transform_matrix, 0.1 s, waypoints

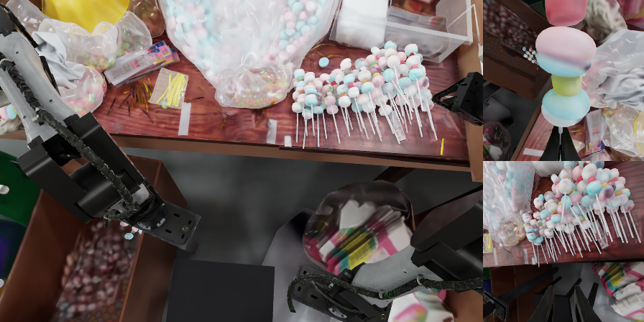R 391 -244 241, 34 46 -82, 16 -89 -43, 22. L 102 477 199, -1 29 -96, 67 71 21, 3. Camera -65 -25 814, 32 14 -94, 40 -92 0
right matrix: 0.927 0.156 0.340 0.391 -0.018 -0.889 0.457 -0.244 0.374 -0.430 -0.821 0.241; gripper: 0.022
left matrix: -0.741 0.671 -0.011 0.102 0.640 0.712 0.288 0.477 0.201 0.206 -0.957 0.199; gripper: 0.003

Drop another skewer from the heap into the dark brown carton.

right matrix: 0.928 0.155 0.339 0.392 -0.019 -0.889 0.458 -0.244 0.372 -0.431 -0.822 0.242
left matrix: -0.897 0.437 -0.066 0.031 0.408 0.876 0.256 0.463 0.170 0.203 -0.964 0.189; gripper: 0.002
